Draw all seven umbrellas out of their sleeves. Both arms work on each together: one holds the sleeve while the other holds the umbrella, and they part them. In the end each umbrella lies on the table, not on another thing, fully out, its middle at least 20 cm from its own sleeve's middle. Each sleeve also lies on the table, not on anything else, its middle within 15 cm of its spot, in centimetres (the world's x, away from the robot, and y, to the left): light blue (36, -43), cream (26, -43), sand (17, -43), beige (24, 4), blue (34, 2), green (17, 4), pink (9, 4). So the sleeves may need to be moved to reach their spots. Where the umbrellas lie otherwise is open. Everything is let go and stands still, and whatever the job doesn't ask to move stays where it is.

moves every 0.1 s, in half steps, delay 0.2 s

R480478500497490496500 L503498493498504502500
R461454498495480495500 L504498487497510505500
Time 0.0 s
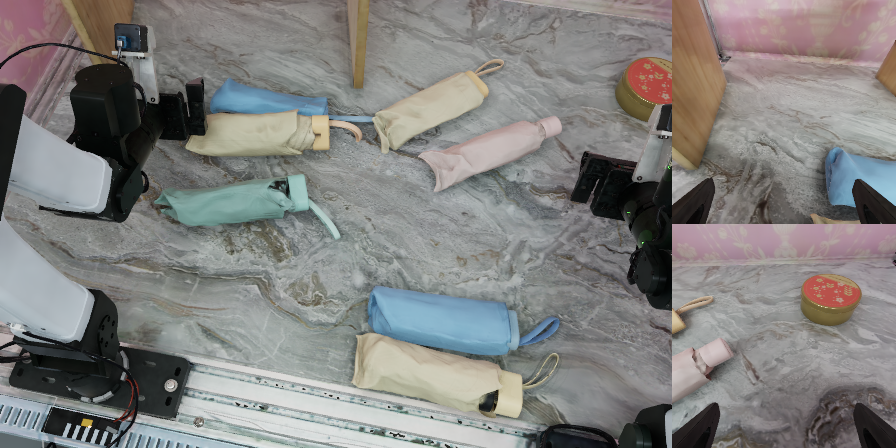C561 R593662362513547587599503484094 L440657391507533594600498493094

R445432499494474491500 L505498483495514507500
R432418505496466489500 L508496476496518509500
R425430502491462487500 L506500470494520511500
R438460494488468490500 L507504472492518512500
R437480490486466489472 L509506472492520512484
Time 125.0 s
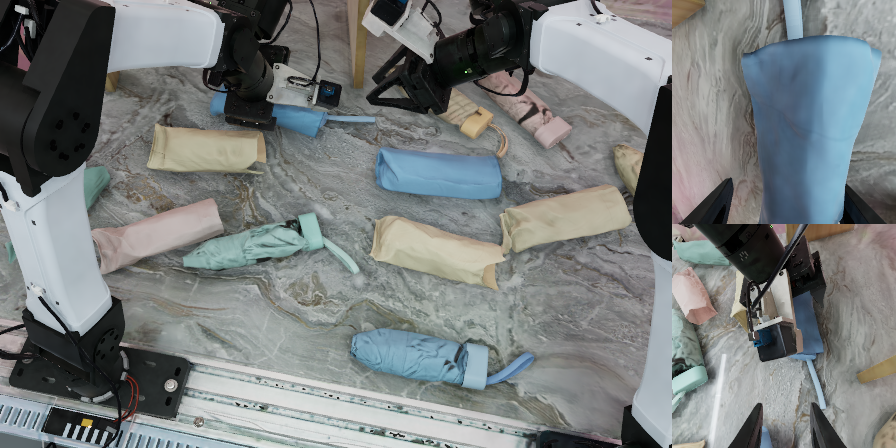C561 R509649379422561513523510597032 L477672395515590541482543412068

L498504498498500500460
L498500500500500500462
L498500500500500500463
L498500500500500500463
R483482495502492502500 L495470495
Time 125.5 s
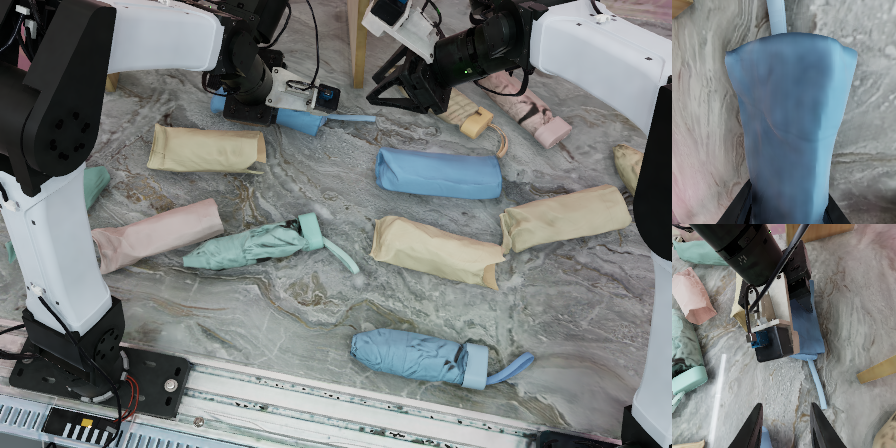C561 R509649379422561513523510597032 L477673394515590540482543411037

R466464492504486501500 L490438492
R453460491507480503500 L482422479
R449468488507476503500 L477408474
R456496482500476500500 L476404472506500499490
R462514481498478500500 L476410470509500496490
R478518482496484499500 L484434479507500496490
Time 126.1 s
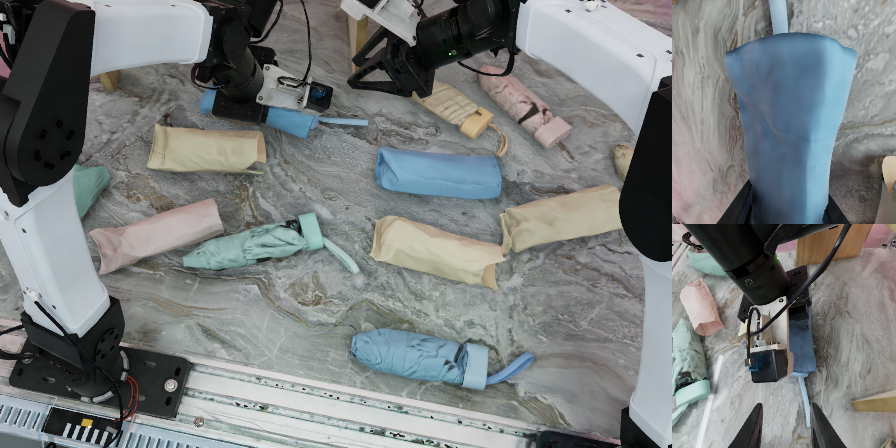C561 R502642379420559510515503599032 L473668390513592537482539410037

R480516481498484500500 L483444475506500497490
R479508488500484502500 L485450476
R476504490501484504500 L485448476506502497490
R480504490498488502500 L493450485509502496490
R483506487498490502500 L496450489509502494490
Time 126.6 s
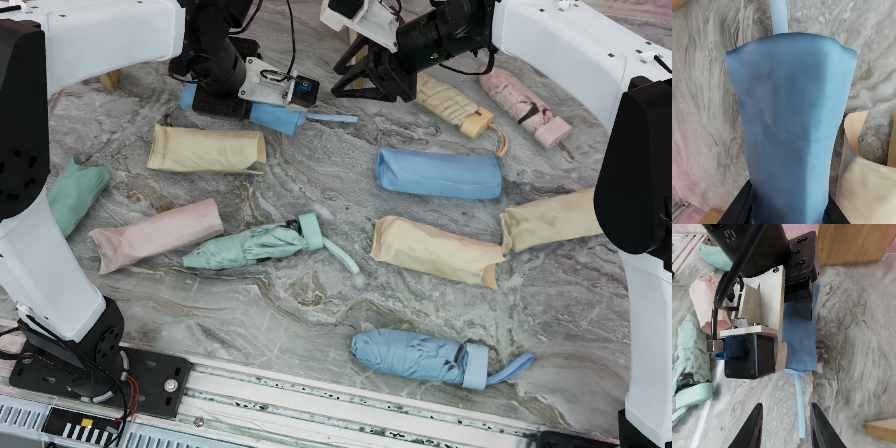C561 R497644377420559504506502600032 L469661385512592537482538409037

R486506489498490502500 L496456489509500494490
R486504491498490502500 L494456489507500495490
R486506492498490502500 L494454489509500496490
R486506491498490502500 L494454491509500496490
R486506491498490502500 L496454491509500496490
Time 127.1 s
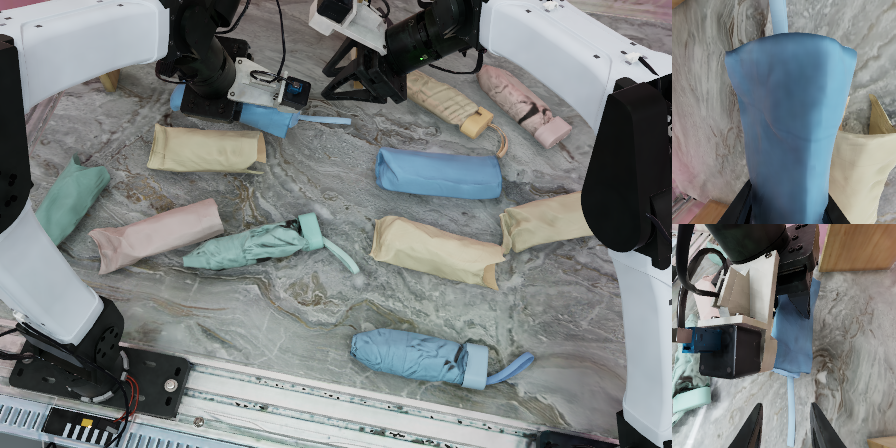C561 R494645377419559501502501600032 L467658383512592537481538410037

R488506490496492503500 L496458493509500496490
R490504492496492501500 L497462496509500496490
R495504493496494501500 L500466498509500494490
R496502493496496501500 L500468502509500494490
R498502492496496501500 L502468502509500494490
